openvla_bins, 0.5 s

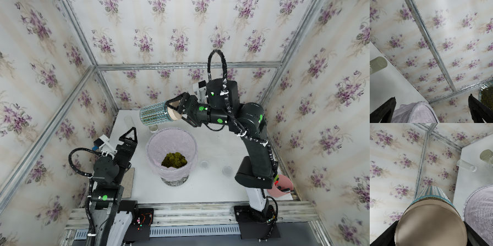R -31 -47 522, -83 -14 55, 45 41 79, 75. L -225 54 635, 14 -79 60, 41 -51 -76, 92. Camera 878, 0 -64 -77

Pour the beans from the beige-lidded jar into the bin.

126 132 137 124 134 124 160 127 128 129 128 127 127 255
